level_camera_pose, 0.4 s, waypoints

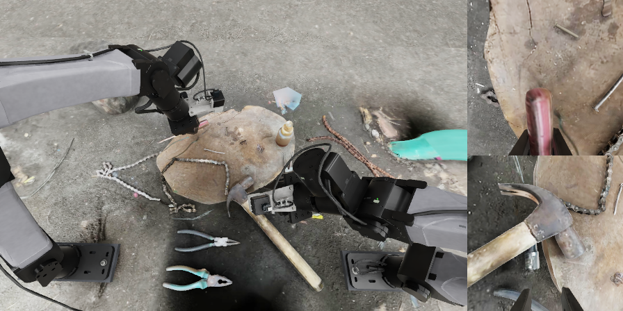R 87 505 123, -55 80 25, -13 -38 92, 28. L -118 513 311, 19 98 9, 35 2 -94, 20. Camera 808, 0 92 40, 100 0 0
R522626281445580525487462592028 L471628328519598509535502406020

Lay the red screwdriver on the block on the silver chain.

R521631281445580524487463592028 L471631328519598509535502406000
